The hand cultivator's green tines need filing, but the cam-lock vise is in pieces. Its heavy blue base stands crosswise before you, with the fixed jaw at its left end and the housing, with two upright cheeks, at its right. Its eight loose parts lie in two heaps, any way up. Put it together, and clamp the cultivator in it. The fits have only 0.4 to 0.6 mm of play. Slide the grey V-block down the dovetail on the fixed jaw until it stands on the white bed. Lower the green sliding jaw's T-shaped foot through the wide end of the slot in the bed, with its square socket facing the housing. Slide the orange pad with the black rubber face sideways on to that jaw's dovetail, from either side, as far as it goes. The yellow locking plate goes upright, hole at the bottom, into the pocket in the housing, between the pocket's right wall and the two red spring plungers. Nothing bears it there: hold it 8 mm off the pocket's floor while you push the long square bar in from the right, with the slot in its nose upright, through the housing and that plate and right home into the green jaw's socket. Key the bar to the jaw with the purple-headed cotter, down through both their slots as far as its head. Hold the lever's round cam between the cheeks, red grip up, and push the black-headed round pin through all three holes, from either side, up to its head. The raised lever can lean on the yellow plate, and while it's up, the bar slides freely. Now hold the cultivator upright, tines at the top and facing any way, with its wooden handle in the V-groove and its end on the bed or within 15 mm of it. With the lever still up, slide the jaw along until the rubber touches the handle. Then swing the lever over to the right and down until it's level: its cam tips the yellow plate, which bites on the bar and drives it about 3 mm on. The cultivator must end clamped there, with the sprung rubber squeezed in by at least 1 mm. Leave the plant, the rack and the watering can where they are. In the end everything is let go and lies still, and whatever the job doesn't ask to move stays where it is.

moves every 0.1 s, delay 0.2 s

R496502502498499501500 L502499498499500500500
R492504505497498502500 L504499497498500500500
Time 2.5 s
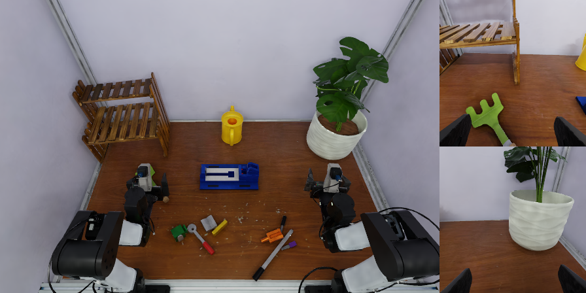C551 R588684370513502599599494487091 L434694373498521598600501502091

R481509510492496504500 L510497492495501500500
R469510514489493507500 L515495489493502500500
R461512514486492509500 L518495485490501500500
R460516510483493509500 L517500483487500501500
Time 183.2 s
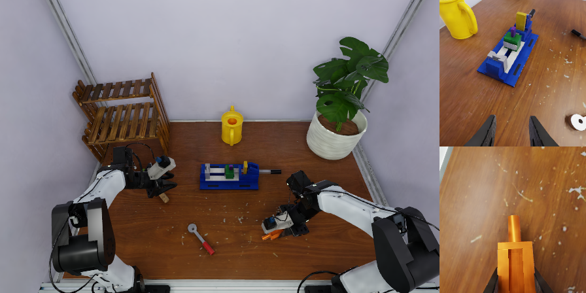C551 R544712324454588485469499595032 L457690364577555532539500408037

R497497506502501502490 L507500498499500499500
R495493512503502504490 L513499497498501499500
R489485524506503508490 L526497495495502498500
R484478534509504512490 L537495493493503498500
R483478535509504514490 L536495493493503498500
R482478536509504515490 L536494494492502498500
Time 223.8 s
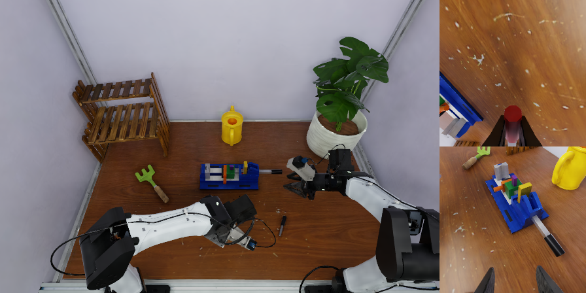C551 R554691363424554536543500590044 L501704327506594532455531416015

L528491537513478482490
L527490537513478481490
L527489537513478480490
L527487537513478480490
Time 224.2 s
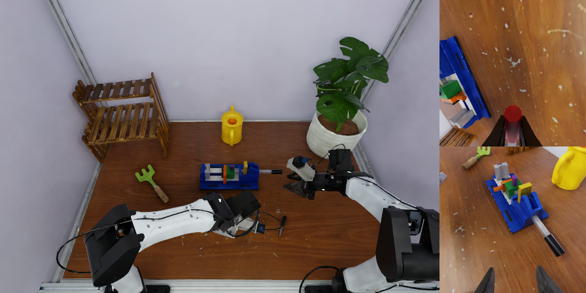C551 R554691363424554536543500590044 L507701335512589543477545413015

L526486537513478479490
L526484537513478478490
L524483537512478478490
L523482537512479477490
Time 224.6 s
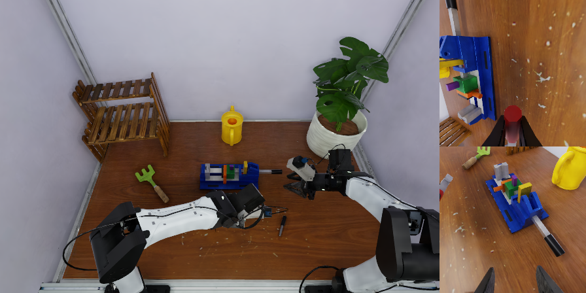C551 R554691363424554536543500590044 L512698342516584553499553415015

L523481536512479477490
L521481535512479476490
L521480535512479476490
L520479535512479475490
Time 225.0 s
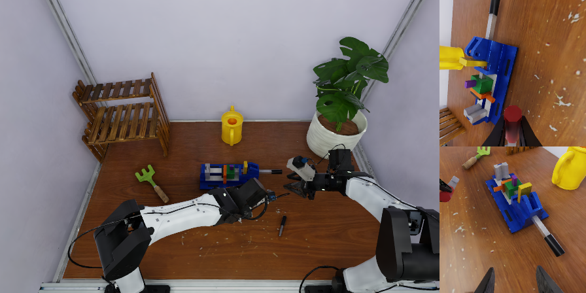C551 R554691363424554536543500590044 L517693350520576562524558422015

L518477535512480475490
L517476534512480474490
L516475533512480473490
L516475533512480473490
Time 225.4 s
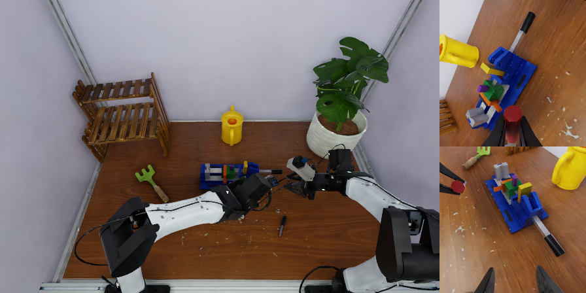C551 R554691363424554536543500590044 L521688358521566572550556434015

L515474532512481473490
L513474532512481473490
L511473531512481472490
L510473530512482471490
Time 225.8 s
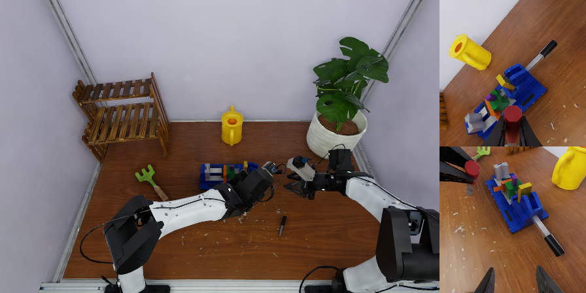C551 R554691363424554536543500590044 L523683364522558579569549446015

L509473529512482471490
L508473528512483471490
L508472527512483470490
L507472526512483470490
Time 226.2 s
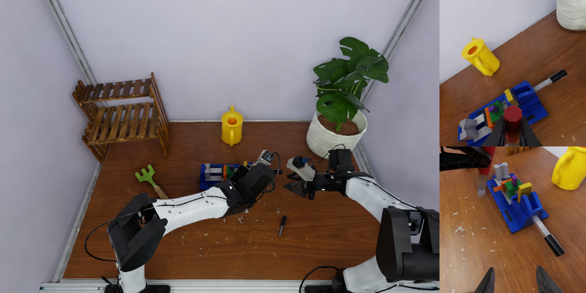C551 R554691363424554536543500590044 L525677370520546586586533462015

L505472525511483470490
L504472525511484470490
L502472523511484469490
L500473523512485469490
